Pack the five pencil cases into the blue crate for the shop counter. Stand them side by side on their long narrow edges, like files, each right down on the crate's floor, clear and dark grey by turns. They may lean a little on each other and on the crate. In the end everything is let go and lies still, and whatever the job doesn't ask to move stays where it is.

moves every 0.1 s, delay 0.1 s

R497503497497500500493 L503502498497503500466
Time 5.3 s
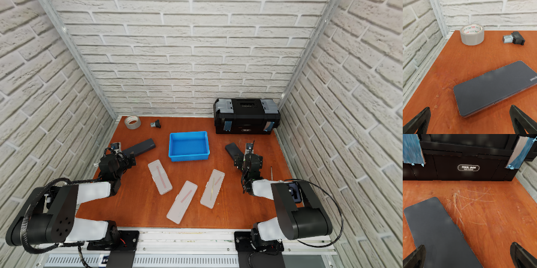C552 R568676356522545587597483484094 L398674354478540589597508521094

R494506493495501500493 L506505496494506500466
R482506488492499500500 L509497494492511499482
R473502486491499500500 L511486494493516499500
R465497486492498500500 L510472496495518499500
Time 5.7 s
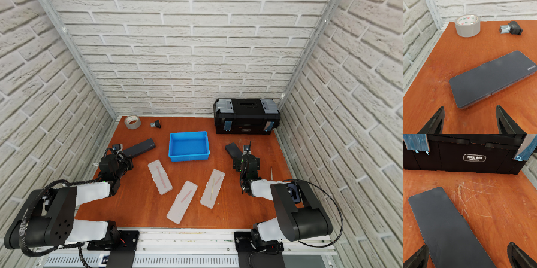C552 R564679353520551584598482488087 L399676352483547587598508515060

R464493487493498500500 L511467497497519499500
R466494488494499500500 L512471496496519499500
R467495487493499500500 L512473494495519499500
R466495488494499500500 L512472494495519499500
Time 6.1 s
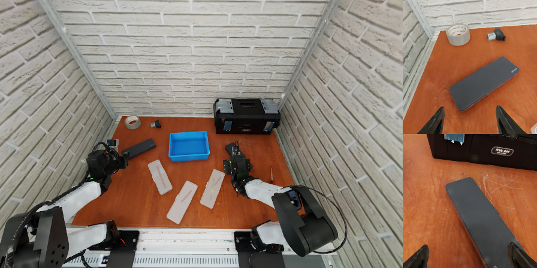C552 R549679349513558580598481498087 L400666352496548588600507501060

R465493488494498501500 L512469494496518499500
R478492492496500501500 L511476495498515500500
R478493493496500500500 L511476494498515500500
R474493492495499500500 L510475493497515499500
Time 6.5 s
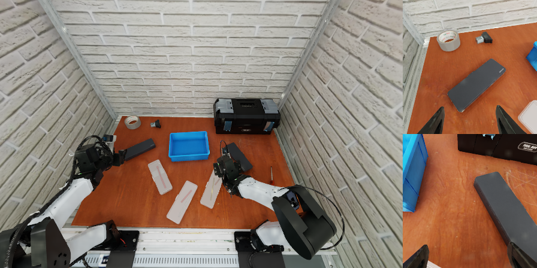C552 R537679345507564577598482506087 L402658351508551586599506487060

R463493490495497500500 L509466494498516499500
R474496493496499500500 L508469495500513500500
R477500491494499499500 L510470493500514500500
R475501490493499498500 L510472491499515500500
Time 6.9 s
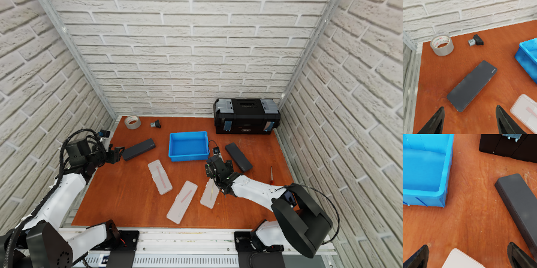C552 R525678342501567574598485513087 L402650351517553583597505477060

R465498490493497499500 L509465492500516500500
R472498492495498499500 L508471495501514500500
R476500491495499499500 L509478494499515499500
R474501490494498498500 L509484493497515498500
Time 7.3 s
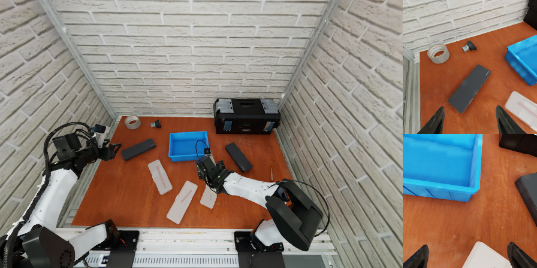C552 R515677339497572570597486519087 L403641350525553581594507466060

R464499488493496499500 L508481493497516499500
R472498492495497499500 L508482494500513499500
R473499491494498499500 L510486493500514499500
R471501489492497499500 L510491492499515498500
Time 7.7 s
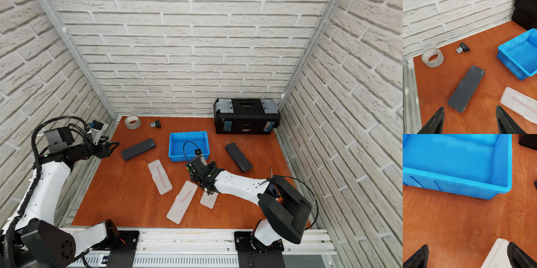C552 R504677337494575565596486525087 L403636349534555576590506456060

R461501486491495499500 L508489494498517499500
R471501488493496500500 L507489495500514499500
R473502487493496499500 L509492493499514498500
R471503487492496499500 L510495490498515498500
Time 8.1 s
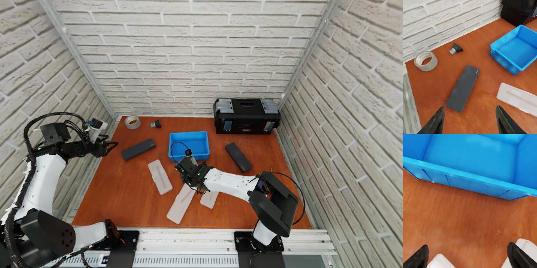C552 R493677334490579560594488531087 L404634349542557571584505446060

R460501485491494499500 L509495491498516497500
R470501488493495499500 L508495492499513497500
R473502487492495499500 L509495490499513497500
R472503486491495498500 L510494490499515497500
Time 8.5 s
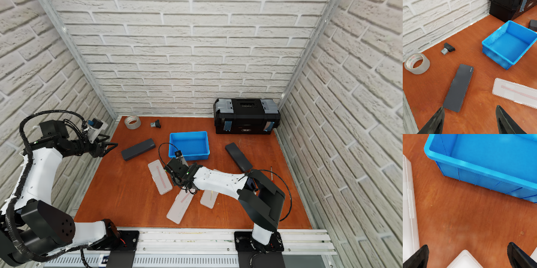C552 R482677331486583554592491537087 L405635347549559564578503437060

R462502484491494498500 L509493491498516497500
R457502482491493499500 L509493491498516496500
R460502482490493498500 L509494490498516496500
R466503484491494498500 L509494490498515496500
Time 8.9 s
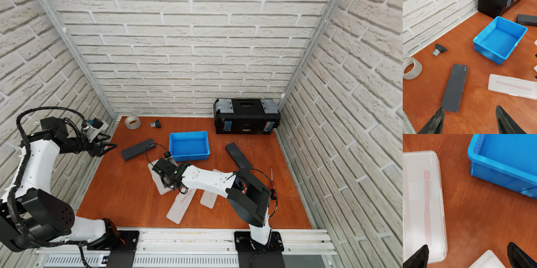C552 R469677327482586548589494544087 L405634347556561555569502427060

R477503488493496497500 L509493491499512495500
R483504488494497497500 L508493492499509495500
R485504490495497498500 L507493493499507495500
R484503492495498499500 L506492495500506495500
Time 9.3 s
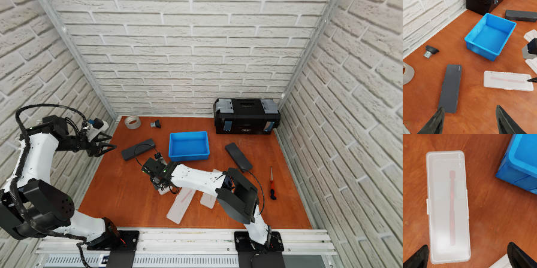C552 R459676325480589542587497549087 L406634346561563548561501421060

R486502493496498499500 L505492496500506495500
R488502494497498498500 L505493497499505494500
R491502494497498498500 L505493497500504494500
R492503495498499498500 L505493497500503494500
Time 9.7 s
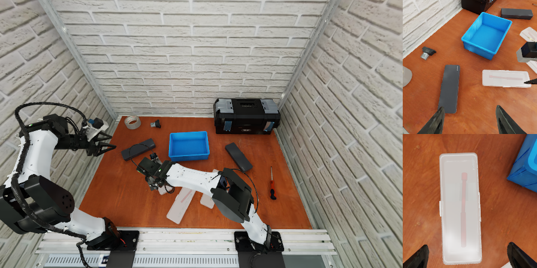C552 R455676324478589539586499551087 L406634346563563545557501418060

R492503495498499499500 L505492498500502494500
R491502496 L504492499500502494500
R491502497 L503493500500502495500
R493502497 L503495500500501496500
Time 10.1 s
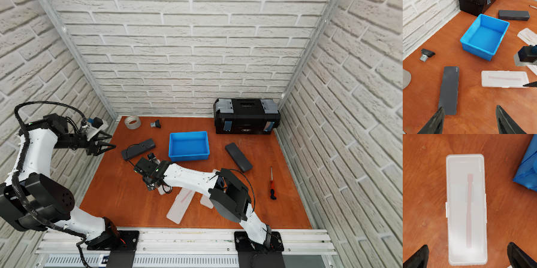C552 R452676323477590538586500552087 L406633346565562544556500417060

R497503497 L503495499500501496500
R500503496 L503495499500501496500
R500503497 L503495499500501496500
R499503497 L503496499500500497500
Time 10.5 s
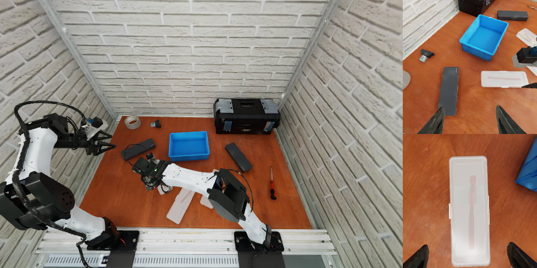C552 R451676323477590538586500552087 L406633346566562543555500416060

R499503497 L502497499
R499503498 L502498499
R500502498 L501498499
hold
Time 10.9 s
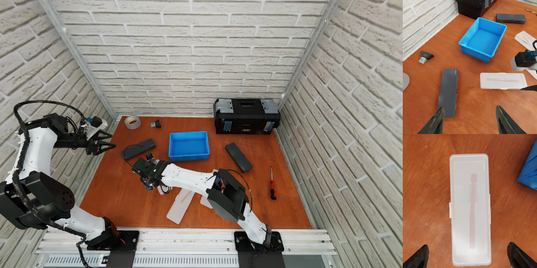C552 R451677323478590537586499552087 L406632346567560543555499416060

hold
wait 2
R498500501500499501500
R497501501501499502500
R497505501
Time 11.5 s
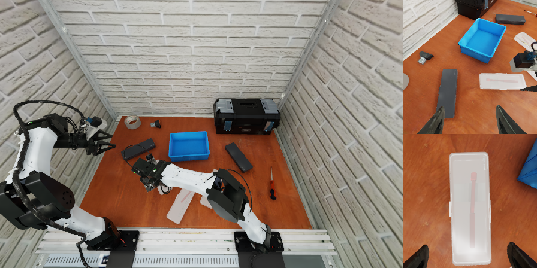C552 R451677322478590537586499552087 L407632346567560543555499416060

R498509502501499503500
R500517501
R502522500
R501523501
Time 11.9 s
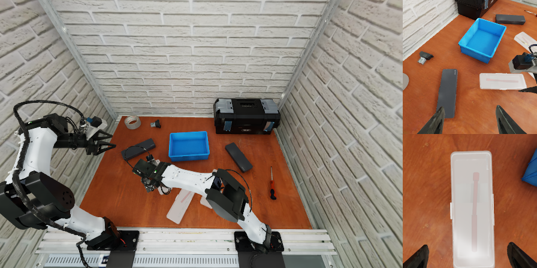C552 R451679322477590537585501552087 L407632346567560543555499416060

R500524502
R501520502
R502520502
R502517502
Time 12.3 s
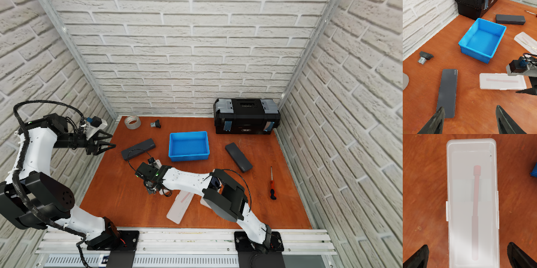C552 R451685322476590537585501552087 L407632346567560543555498416060

R502517502
R502516502
R503515501500500499500
R504515501
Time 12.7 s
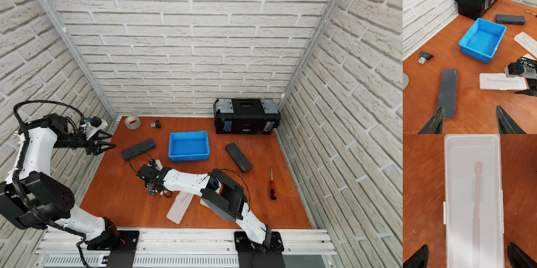C552 R450688322476590537585502552087 L407632346567560543555498416060

R505515501
R505514501500499498500
R506513501
R506512500
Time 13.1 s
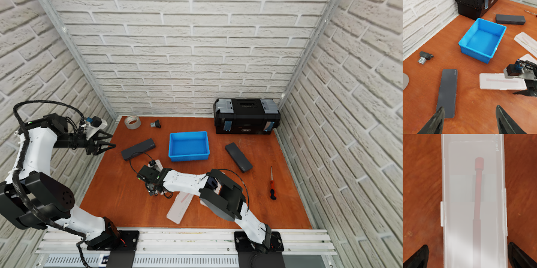C552 R450690322476590537585501552087 L407632346567560543555498416060

R506510501
R505509501
R504507501
R504507501
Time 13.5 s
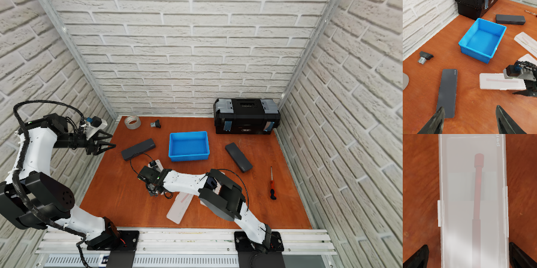C552 R451691322476590537585501552087 L407632346567560543555498416060

R505507501
R505507501
R504506501
R503503502
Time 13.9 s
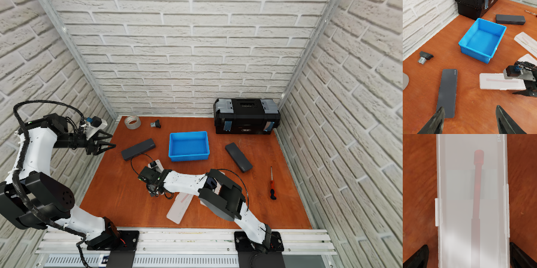C552 R451693322477590537585501553087 L407632346567560543555498416060

R501501502
hold
hold
hold
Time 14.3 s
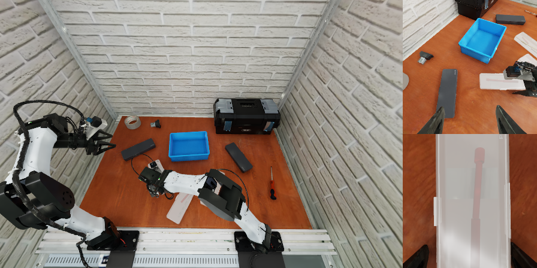C552 R451693322476590537585500553087 L407632346567560543555498416060

R501500500500501499460
R501500500500501499460
R501500500500501499460
R501500500500501499460
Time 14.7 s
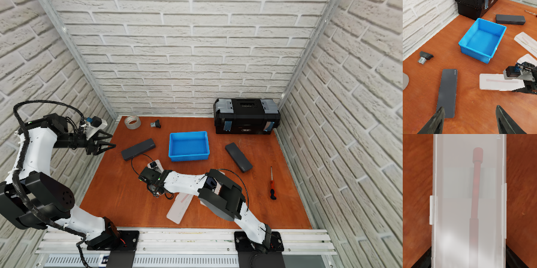C552 R451693322476590537585500553068 L407632346567560543555498416060

R501500500500501499460
R502500500
R503501500
R508497498499500496490
R513494496498500493490
R518480495498499490490
R521467496499497488490
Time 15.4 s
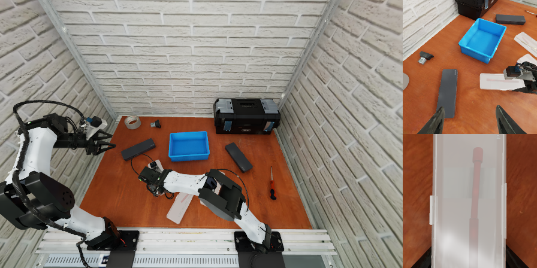C552 R452692321479591536585499553068 L407632346567560543555499416060

R520465497500497489490
R517455501503495491490
R514445504506494493490
R512434508509493494490
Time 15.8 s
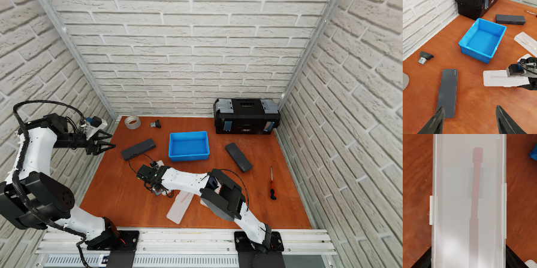C552 R457688320490594533582489556068 L407632346567560543555499416060

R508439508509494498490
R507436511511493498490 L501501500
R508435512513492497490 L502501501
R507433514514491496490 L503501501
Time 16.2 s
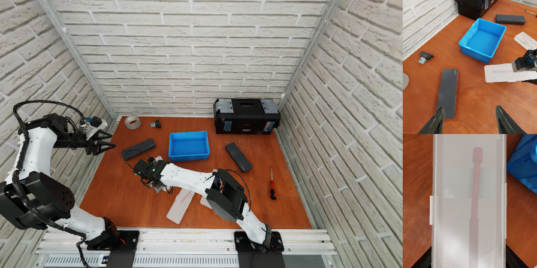C552 R459677322494593537578481560068 L407632346567560543555499416060

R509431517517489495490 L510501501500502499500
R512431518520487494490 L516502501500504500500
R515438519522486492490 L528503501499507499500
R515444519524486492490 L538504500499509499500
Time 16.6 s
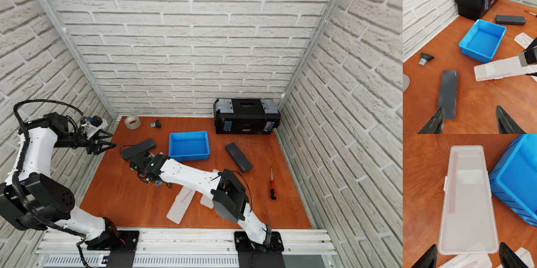C552 R461665326496588548569467564051 L409631346568560543554500416060

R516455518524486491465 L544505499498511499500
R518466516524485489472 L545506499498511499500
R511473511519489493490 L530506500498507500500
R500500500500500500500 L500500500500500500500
